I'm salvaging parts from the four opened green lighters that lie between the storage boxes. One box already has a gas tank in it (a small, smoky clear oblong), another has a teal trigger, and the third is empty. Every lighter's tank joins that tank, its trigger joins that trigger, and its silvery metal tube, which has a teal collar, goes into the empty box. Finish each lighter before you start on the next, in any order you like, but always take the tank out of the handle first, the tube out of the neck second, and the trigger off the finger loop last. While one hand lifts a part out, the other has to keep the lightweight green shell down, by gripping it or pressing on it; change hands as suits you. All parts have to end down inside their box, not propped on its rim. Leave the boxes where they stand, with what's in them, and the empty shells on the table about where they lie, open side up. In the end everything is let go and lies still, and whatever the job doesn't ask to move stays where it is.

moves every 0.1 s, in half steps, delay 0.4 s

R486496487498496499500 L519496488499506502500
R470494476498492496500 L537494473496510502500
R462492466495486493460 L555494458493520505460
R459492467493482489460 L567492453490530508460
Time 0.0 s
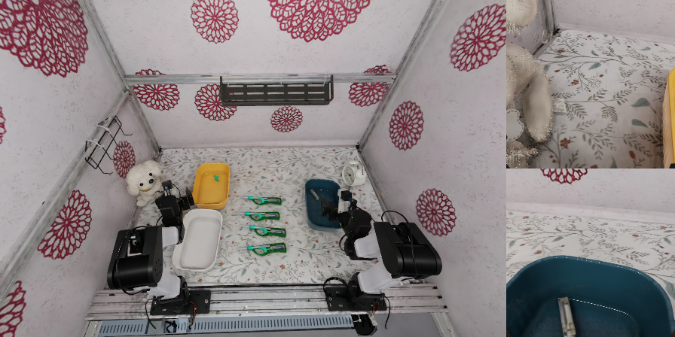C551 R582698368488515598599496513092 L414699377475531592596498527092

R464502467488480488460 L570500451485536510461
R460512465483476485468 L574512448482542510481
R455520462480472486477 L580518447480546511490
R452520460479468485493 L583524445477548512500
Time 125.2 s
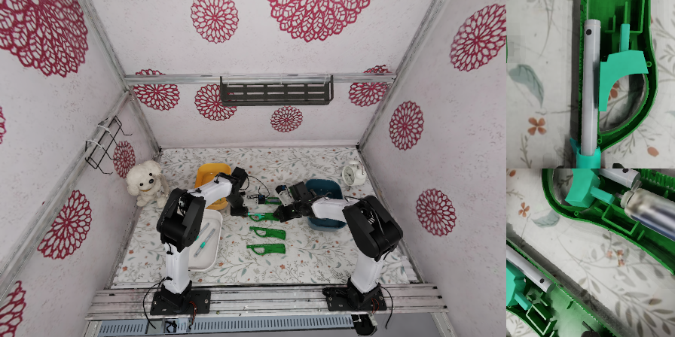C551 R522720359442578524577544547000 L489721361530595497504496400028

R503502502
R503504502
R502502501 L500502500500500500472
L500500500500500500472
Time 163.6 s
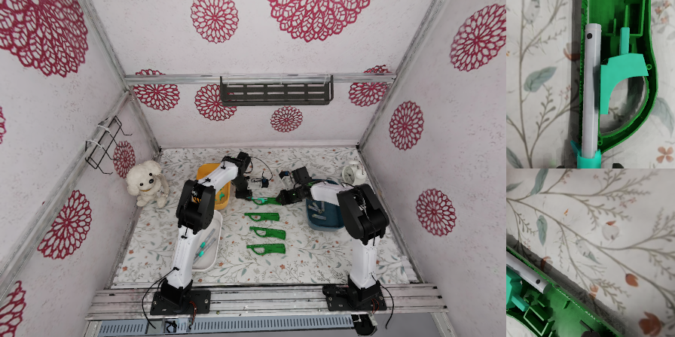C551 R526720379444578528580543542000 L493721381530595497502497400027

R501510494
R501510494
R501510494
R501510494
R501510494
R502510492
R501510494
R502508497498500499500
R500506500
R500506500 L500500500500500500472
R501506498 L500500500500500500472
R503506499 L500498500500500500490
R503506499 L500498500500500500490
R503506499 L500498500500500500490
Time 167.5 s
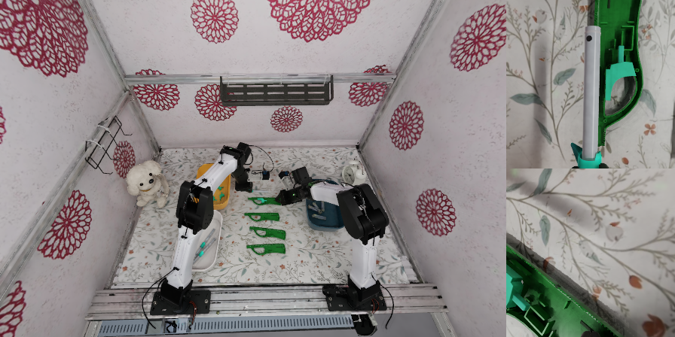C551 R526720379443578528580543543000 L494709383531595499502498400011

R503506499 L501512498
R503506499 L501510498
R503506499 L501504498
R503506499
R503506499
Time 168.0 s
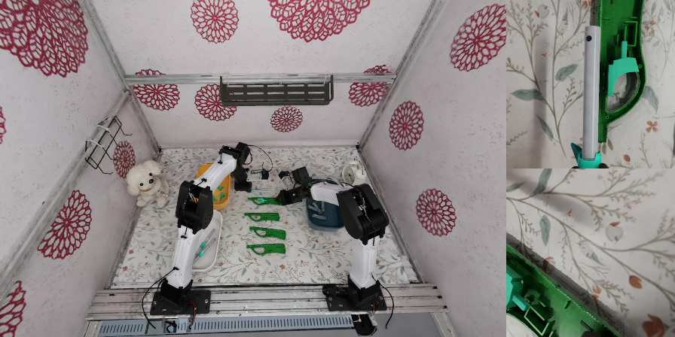C551 R526720379443578528580543543000 L493710384530595498503497400011

R503506499
R503506499 L486478485500494500490
R503506499 L471458471499488502490
R503506499 L455442458499478502490
R503506499 L448418458507470500490
R503506499 L444416458509464501490
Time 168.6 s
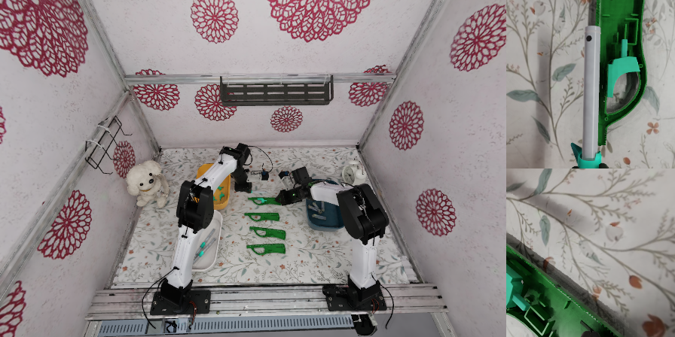C551 R526720379443578528580543543000 L493711383530595497503496400011

R503506499 L443428459511460502490
R503506499 L440450460510458503490
R503506499 L436466458509456505490
R503506499 L432472458508452507490
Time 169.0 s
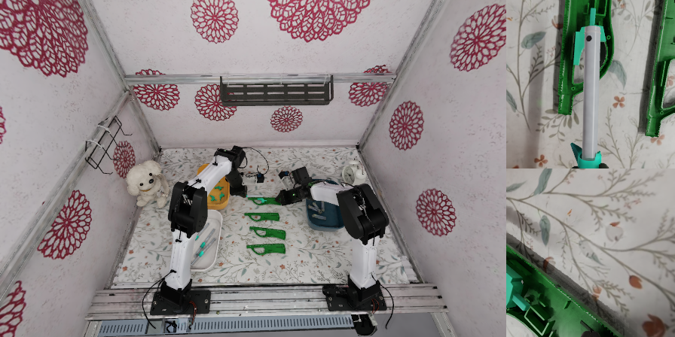C551 R526720379443578528580543543000 L485705374529596495514491401011

R503506499 L431474460510450506490
R503506499 L449476480511462504490
R503506499 L448478479510462506490
R503506499 L445482475510458506490
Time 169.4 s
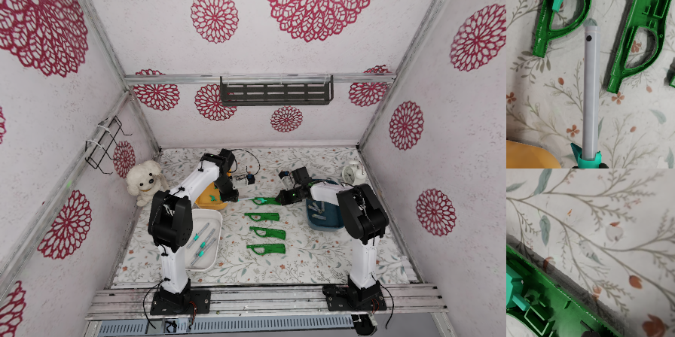C551 R526720379443578528580543543000 L476701363528596499533489406011

R503506499 L451488473509464508490
R503506499 L444482469509462508490
R503506499 L441482470512458507490
R503506499 L446488473509462508490
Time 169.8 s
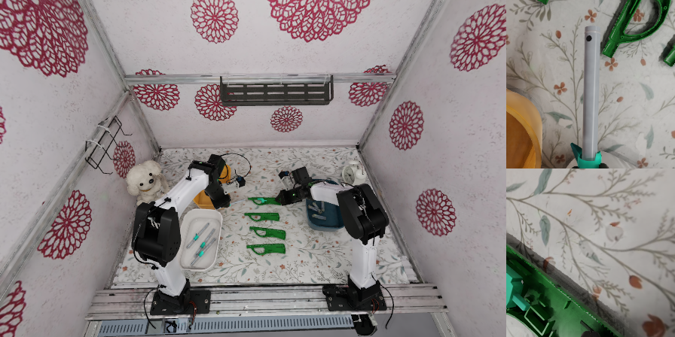C551 R526720379443578528580543543000 L468700357526597503550490414011

R503506499 L440486467509460508490
R503506499 L438486464509458508490
R503506499 L443492467507464509490
R503506499 L439490462507462509490
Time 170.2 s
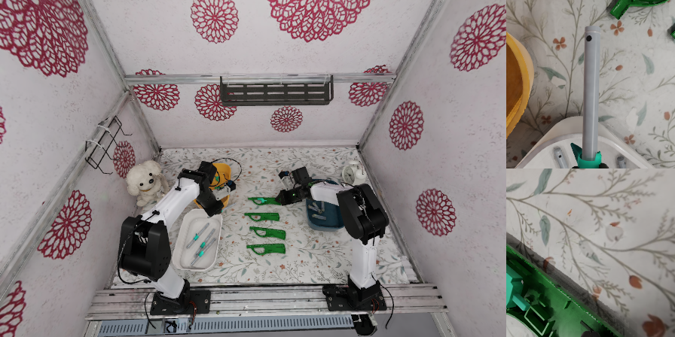C551 R526720379443578528580543543000 L460700349523597507565491425011

R503506499 L436494458507460509490
R503506499 L437498456504462509490
R503506499 L437502454504462509490
R503506499 L435510453504462509490
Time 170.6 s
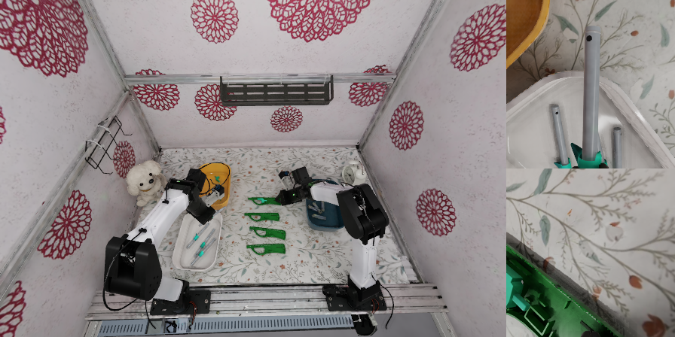C551 R526720379443578528580543543000 L453698343520597512577492437011

R503506499 L440516456501466510490
R503506499 L456536472504470509490
R503506499 L472558488504474509490
R503506499 L480556498504478509490
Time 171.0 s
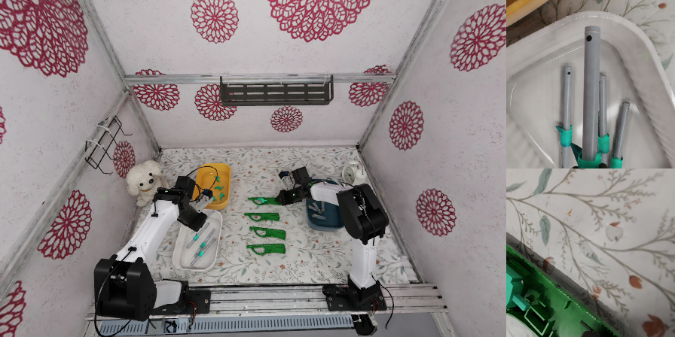C551 R526720379443578528580543543000 L444700335516598515588493452011

R503506499 L483544513509484508490
R503506499 L485534526514490508490
R503506499 L487526522514494508514
R503506499 L487514518511494509513
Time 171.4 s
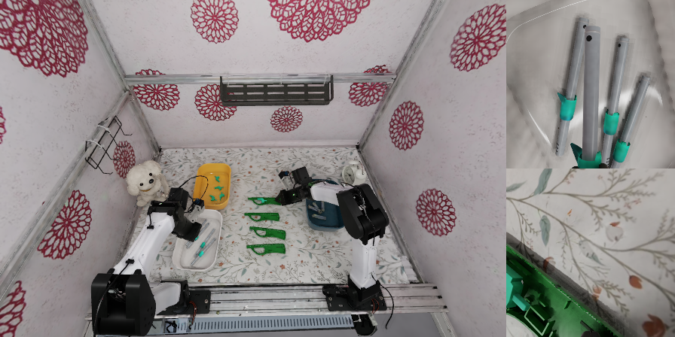C551 R526720379443578528580543543000 L440708327513599511593492464011

R503506499 L487500518512496507511
R503506499 L488496516509496508500
R503506499 L488498512508496507500
R503506499 L487498511508496507500
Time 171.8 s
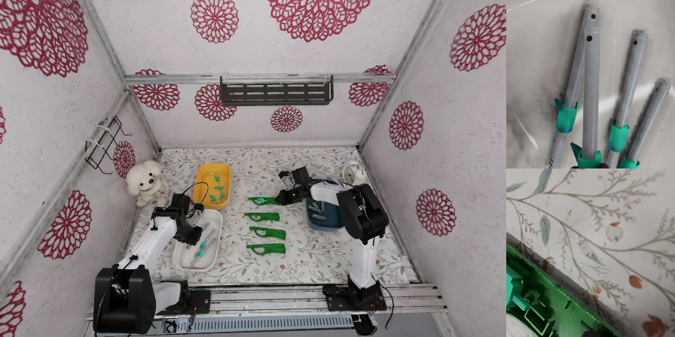C551 R526720379443578528580543543000 L440713328512598513594493466022

R503506499 L490486508506496506500
R503506499 L493474505504498505500
R503506499 L518466520504506500500
R503506499 L542460539505514499500
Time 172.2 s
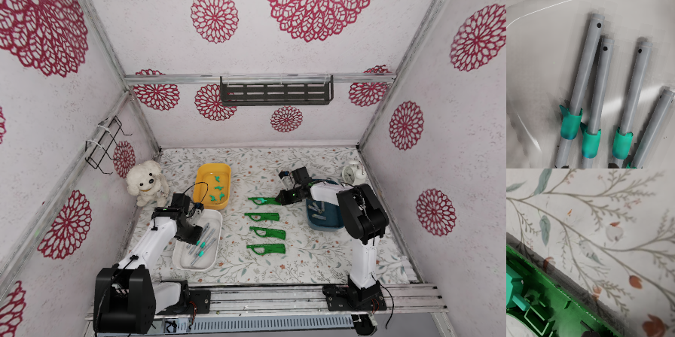C551 R526720379443578528580543543000 L440713330511598516594495467022

R503506499 L562458553506524494500
R503506499 L571466553505532491500
R503506499 L559472542503528490500
R503506499 L565472540504536489500
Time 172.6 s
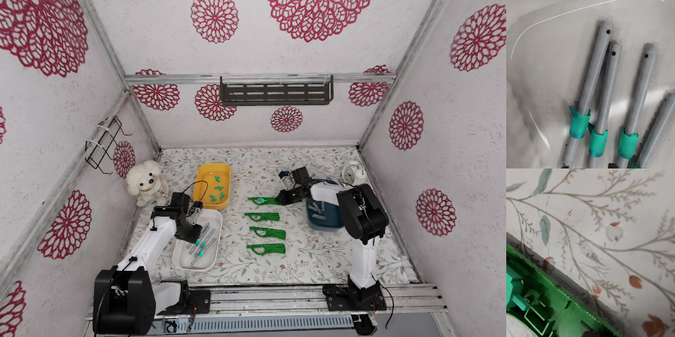C551 R526720379443578528580543543000 L441709333510598519594497465022

R503506499 L570470546507542488500
R503506499 L563474539506538490500
R503506499 L567474539505542487500
R503506499 L571474544506546485500
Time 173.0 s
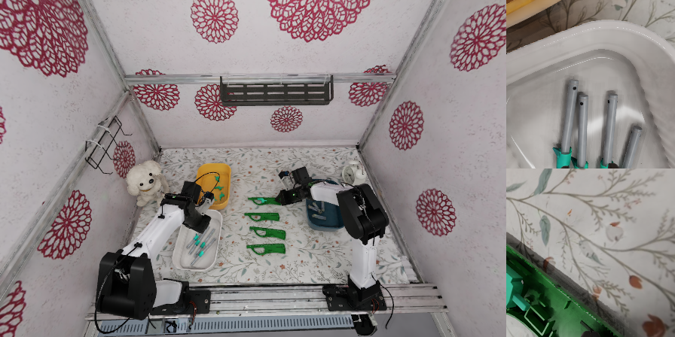C551 R526720379443578528580543543000 L449706341515597519588496453022

R503506499 L562478536505538487500
R503506499 L567480537506542485500
R503506499 L573482538508546486500
R503506499 L561484534507540488500
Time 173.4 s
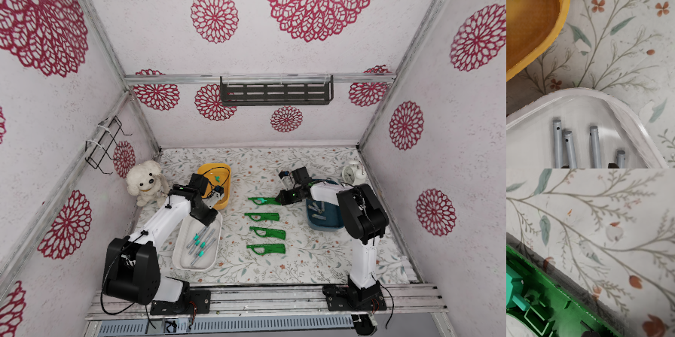C551 R526720379443578528580543543000 L458703348522596518578494438022

R503506499 L569490536508544486500
R503506499 L572496540507548483500
R503506499 L585504552510554483500
R503506499 L591512554511558481500
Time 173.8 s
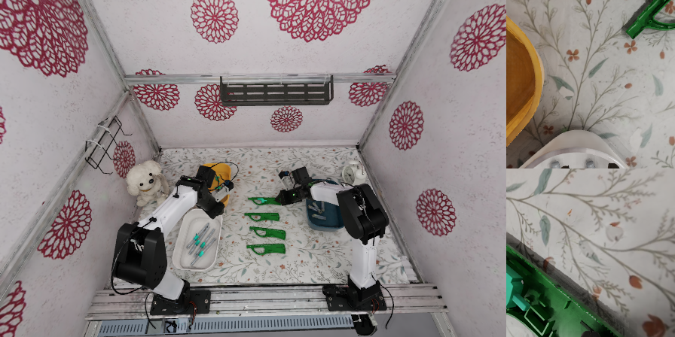C551 R526720379443578528580543543000 L466701354529594516566493425022

R503506499 L571506537510544483500
R503506499 L569508536510544483500
R503506499 L574510539510548483500
R503506499 L568508535509540484500
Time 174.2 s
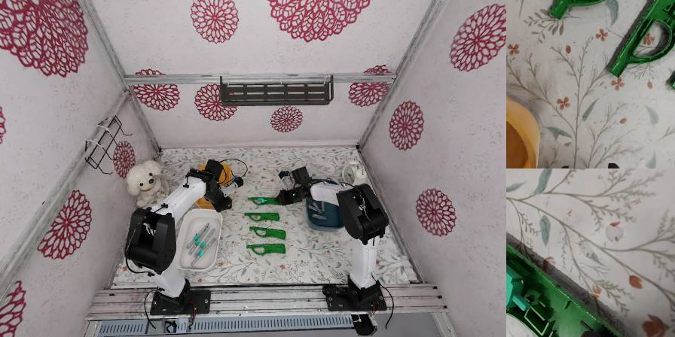C551 R526720379443578528580543543000 L475704362536593511549491413022

R503506499 L570516534507542483500
R503506499 L568516531507542483500
R503506499 L562510529507536483500
R503506499 L558514520504534486500
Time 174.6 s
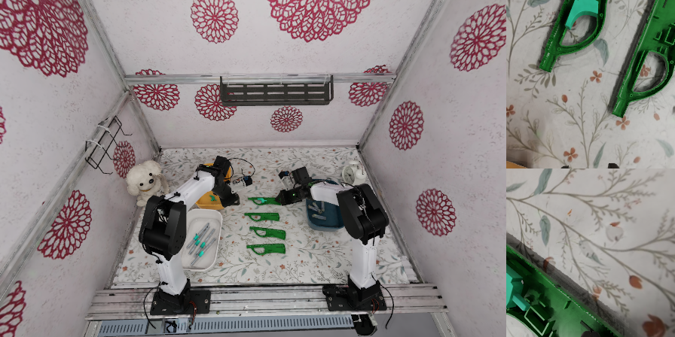C551 R526720379443578528580543543000 L483707368542591507532493405022

R503506499 L555512513504532486500
R503506499 L554510518503530488500
R503506499 L550510510500528488500
R503506499 L544510505499522490500
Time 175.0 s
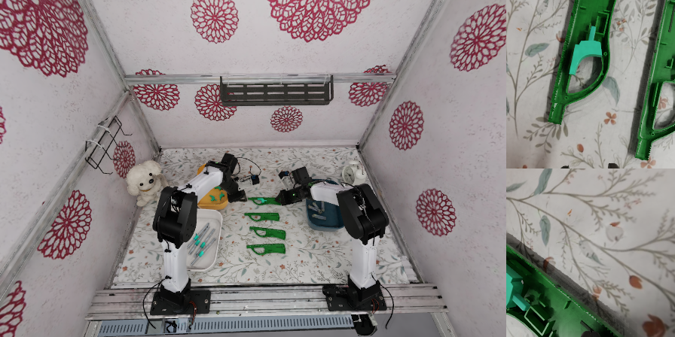C551 R526720379443578528580543543000 L489711374546589503518494402022

R503506499 L538508499498518492500
R503506499 L533506496496514491500
R503506499 L533506496496514491500
R503506499 L532506498495512493500
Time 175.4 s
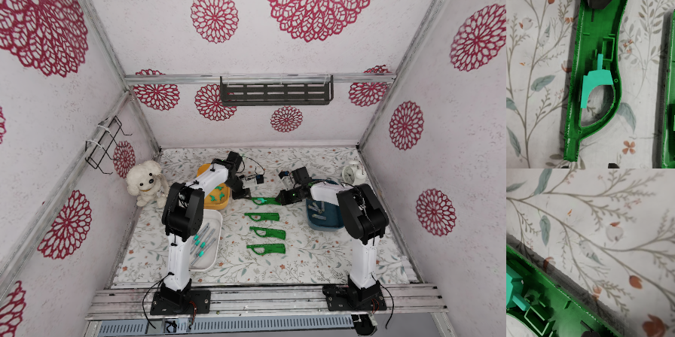C551 R526720379443578528580543543000 L495713379549587501508497400022

R503506499 L532508498495512493500
R503506499 L531506495495512493500
R503506499 L525504489495510493500
R503506499 L521502487494508494500
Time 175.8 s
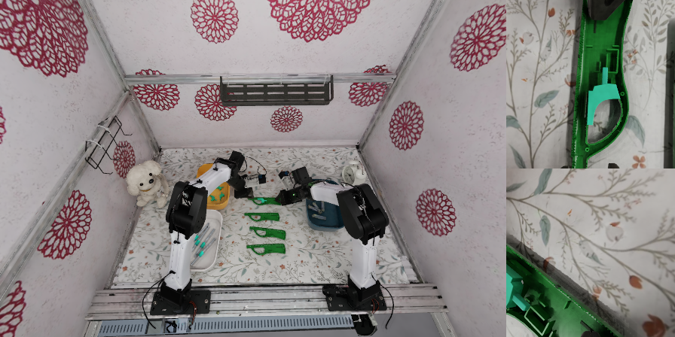C551 R526720379443578528580543543000 L497714380549587500505498400022

R503506499 L519500488494508494500
R503506499 L519500488494508494500
R503506499 L519500488495508493500
R503506499 L516502489496506495500
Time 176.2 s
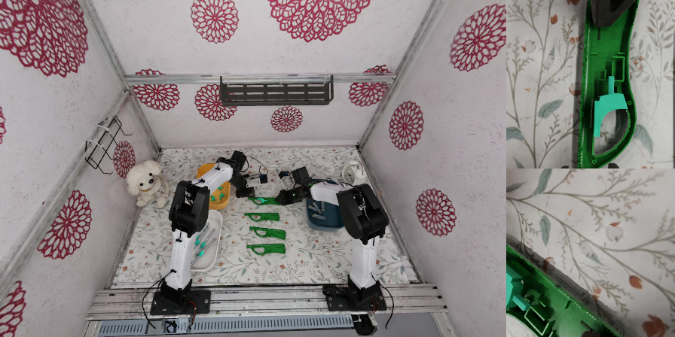C551 R526720379443578528580543543000 L498715381550587500503498400022

R503506499 L511502490498504496500
R503506499 L505502496
R503506499
R503506499
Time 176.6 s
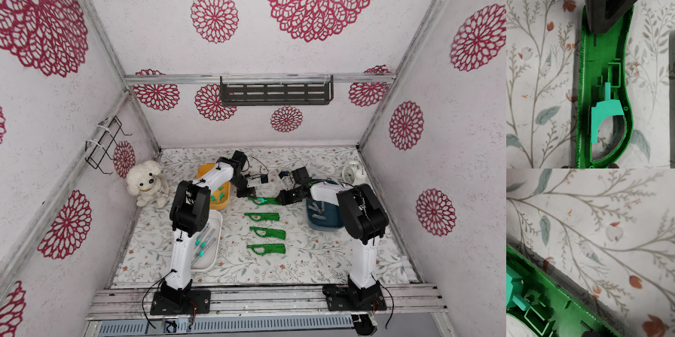C551 R526720379443578528580543543000 L500715380551586498501497400022

R503506499
R503506499
R503506499
R503506499 L503510502
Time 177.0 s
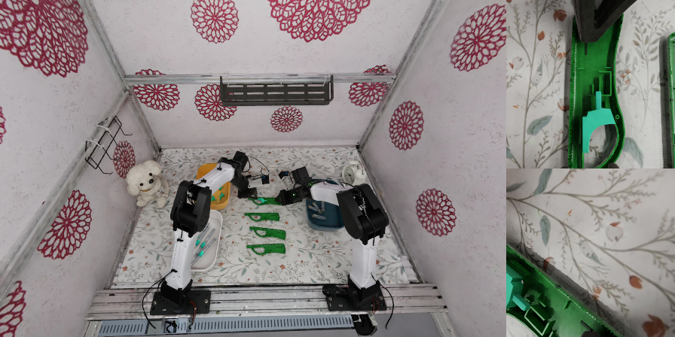C551 R526720379443578528580543543000 L501715379552585496500496400022

R503506499 L507516504
R503506499 L510520503
R503506499 L510522503
R503506499 L512520503
R503506499 L511518502
R503506499 L507520500
R503506499 L506522497
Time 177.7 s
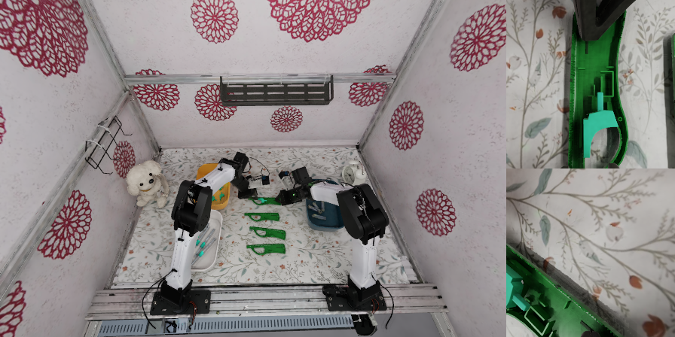C551 R526720379443578528580543543000 L502717379552585496499496400022

R503506499 L504518498
R503506499 L503514499
R503506499 L503510499
R503506499 L501508498
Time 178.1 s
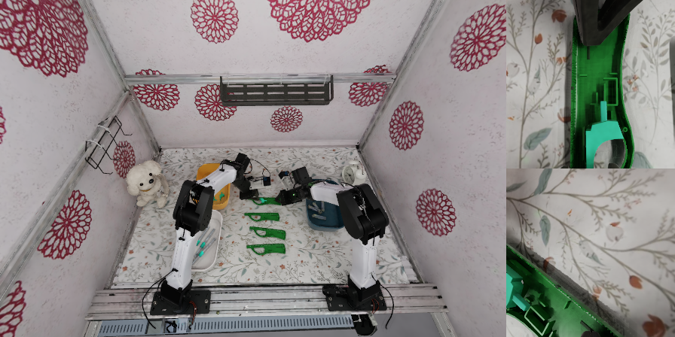C551 R526720379443578528580543543000 L503719380553585496498497400022

R503506499 L501508498
R503506499 L501508498
R503506499 L501506498
R503506499 L498504499
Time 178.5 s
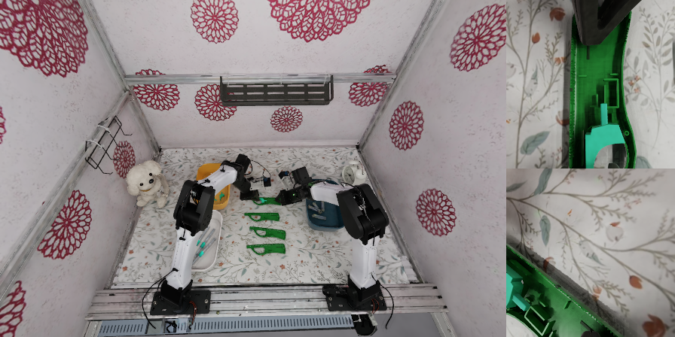C551 R526720379443578528580543543000 L503720380553585497498497400022

R503506499
R503506499
R503506499
R503506499
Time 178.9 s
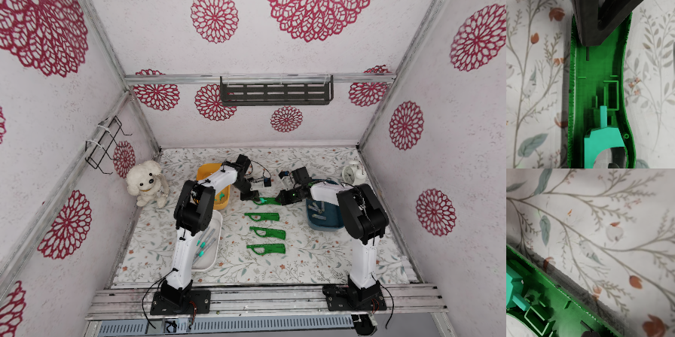C551 R526720379443578528580543543000 L504720380553585496499496400022

R503506499
R503506499 L499500502499500502477
R503506499 L499500502499500502477
R503506499 L500500500500500500492
R503506499
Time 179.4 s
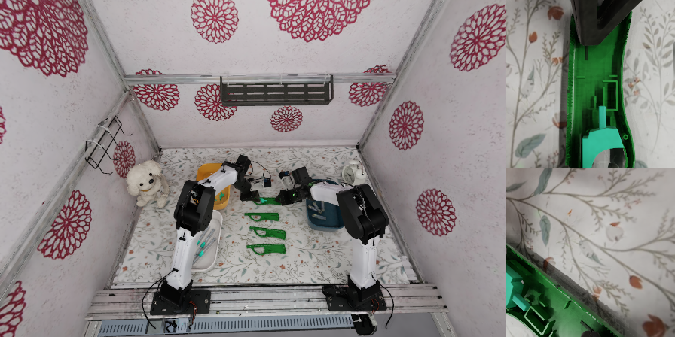C551 R526720379443578528580543543000 L504720379553585496500496400022

R503506499
R503506499
R503506499 L499494502
R503506499 L499490502
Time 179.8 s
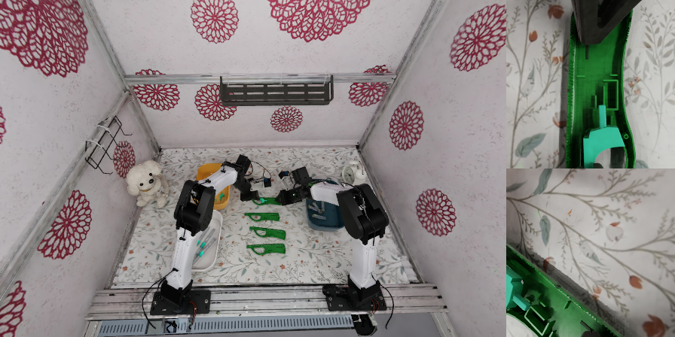C551 R526720379443578528580543543000 L504721379552585496500496400005

R503506499 L499478502
R503506499 L499466502
R503506499 L501446503
R503506499 L500428500
R503506499 L500438500
R503506499 L499454497
R503506499 L497468494
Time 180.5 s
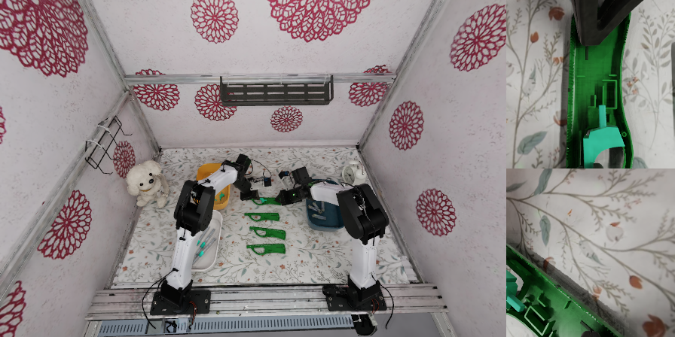C551 R526720379443578528580543543000 L504718380552585496500495400005

R503506499 L499470497
R503506499 L500468500
R503506499 L501468503505500499496
R503506499 L501470505506500497496
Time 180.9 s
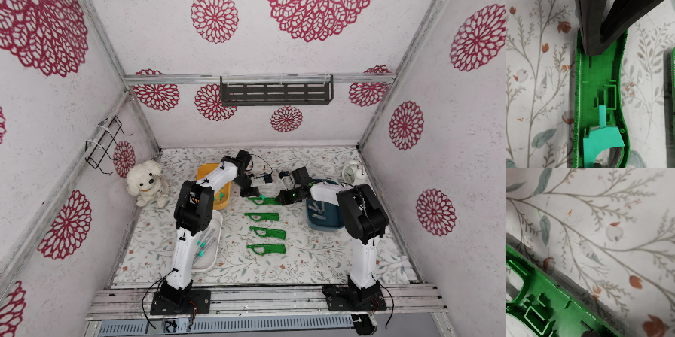C551 R526720379443578528580543543000 L504715380551586495500494400005

R503506499 L503474506506500497496
R503506499 L502486504
R503506499
R503506499 L500504500
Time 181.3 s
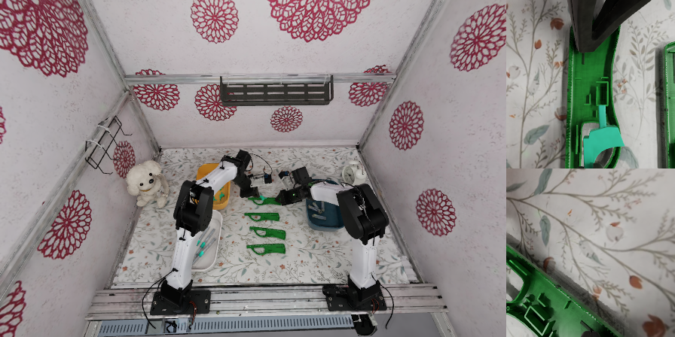C551 R526720379443578528580543543000 L503713379551586495500494400005

R503506499 L500504500
R503506499 L500504500
R503506499 L500504500
R503506499 L500504500
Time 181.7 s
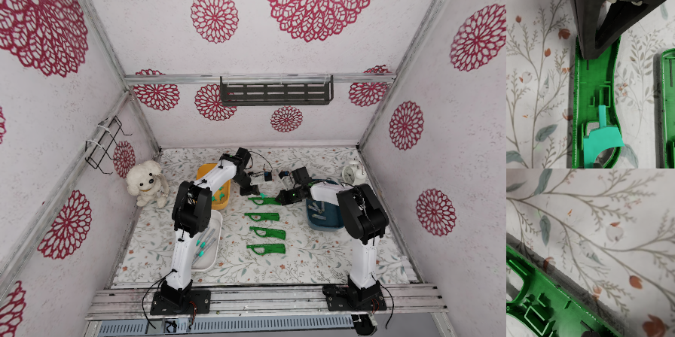C551 R526720379443578528580543543000 L504710380552585497500496400005

R503506499 L500504500
R503506499 L500504500
R503506499 L500504500
R503506499 L500504500
R497496505 L472494497499502502496
R493484512 L444484497500502504496
R493484512 L448484493
R495480513 L431474492498500508496
R497474517 L424468488498502511496
R495470520 L417468484497504512496
R497470521506504501500 L408466483498504515496
R499470522508504502500 L405464484497504517496
R499470522508504502500 L410464484499504518496
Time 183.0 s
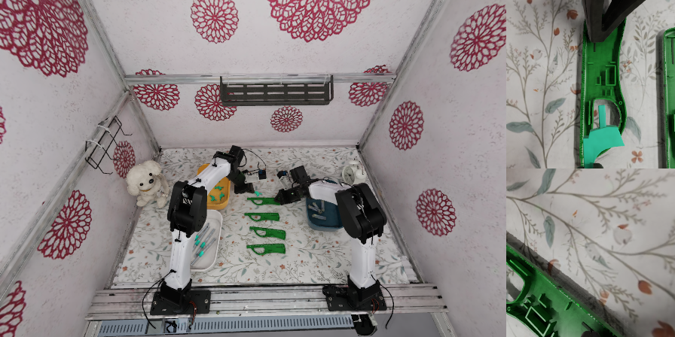C551 R524720379444579525580543542000 L495707381551586498501497400005

R500470523508504502500 L407462485499504518496
R500470523508504502500 L406462482499504518496
R499470525508504502500 L406462482499504518496
R500472523508504502500 L404478481499506518496
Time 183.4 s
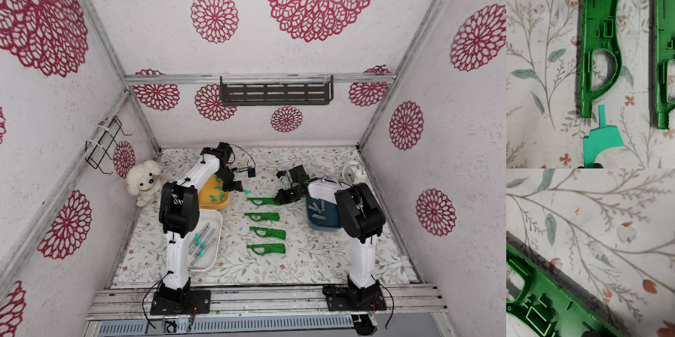C551 R524720379444580523580543542000 L482702380546589498502496400005

R498472524510504503500 L403492480497506517496
R496472523510502506500 L412502481497506517496
R493474519510500506500 L425530482495506516496
R493476517509500505500 L439556478494506518496
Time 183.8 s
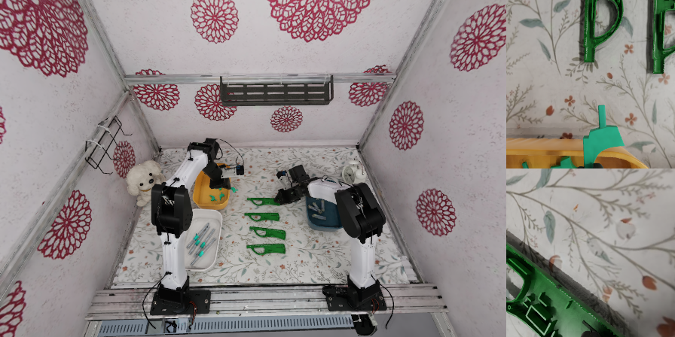C551 R524720378446581522581543541000 L468698380540592499502498400005

R495480513509500505500 L449570480495506516496
R497484510507500504500 L455576490499504513496
R498488503 L456576500503504511496
R500480500 L466566506505504507496
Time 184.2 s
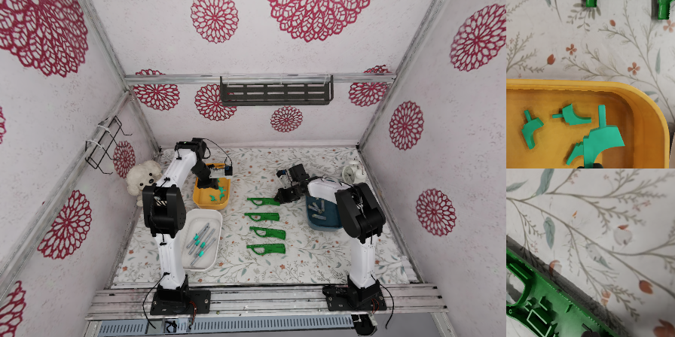C551 R524719380445580524581543541000 L456701378533594497502497400005

R501472498 L475556506504504505496
R501464498 L485538505502502504514
R501458498 L490526501500502504513
R502462497 L490498497498502503510
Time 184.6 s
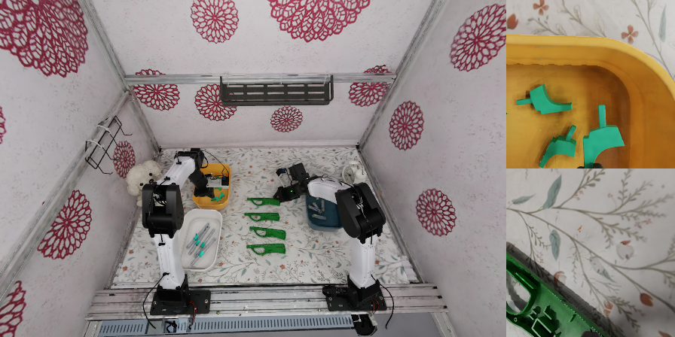C551 R523718381444579526580542542000 L451713376529596496501495400005

R504468493 L491474492495502504500
R505470491 L490444489494502503500
R505466491 L491418488494502503500
R504466493 L491422483494502503500
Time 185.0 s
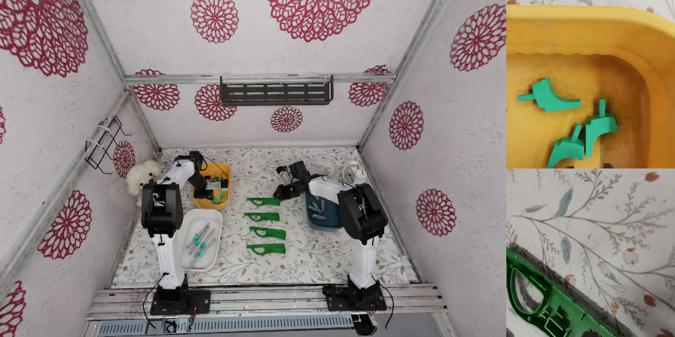C551 R523713382444578528580542543000 L450715378528596499501499400017

R504454493 L490418469489502503500
R504444493 L489410459489502503500
R505438491496500500540 L489414459489502503500
R505436491496500500540 L488426458489502503500
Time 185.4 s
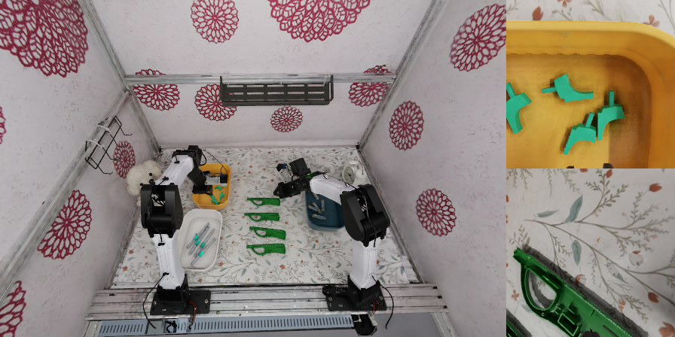C551 R523709382444578527580542543000 L450705381528596501501501400017

R507452488494500499540 L488456461489500503500
R508468486494500499521 L490480466487500502500
R509480484492500498514 L490494473489500503500
R508488486494500499500 L489496480492500502500
